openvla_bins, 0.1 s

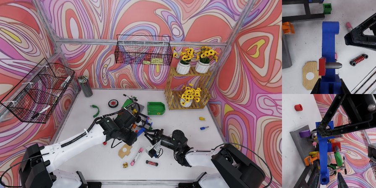R 32 229 717, -90 -24 37, 1 -85 -53, 24. L -42 247 693, 38 48 79, 76 33 -56, 24. Camera 818, 2 -70 -72

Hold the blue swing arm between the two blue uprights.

128 128 128 128 128 128 66 128 128 128 128 128 128 0
